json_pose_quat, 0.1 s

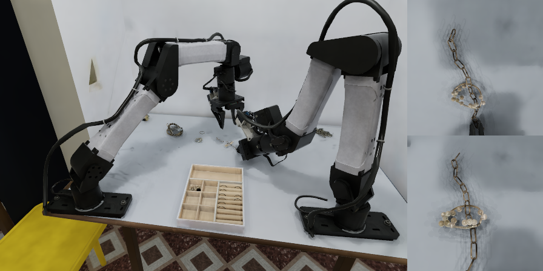R 287 -76 14, 65 49 -58, 60 -80 -1, 3. L 342 -32 85, -6 -11 -99, 58 -81 5, 52. Camera -425 -21 467, 87 9 -49, 10 -100 0
{"right": {"position": [0.287, -0.076, 0.014], "rotation": [0.147, -0.844, -0.277, -0.435], "gripper": 0.003}, "left": {"position": [0.342, -0.032, 0.085], "rotation": [0.043, 0.951, 0.303, -0.045], "gripper": 0.052}}

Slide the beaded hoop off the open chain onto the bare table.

{"right": {"position": [0.285, -0.074, 0.013], "rotation": [0.149, -0.844, -0.280, -0.432], "gripper": 0.000}, "left": {"position": [0.334, -0.031, 0.063], "rotation": [0.018, 0.946, 0.317, -0.069]}}
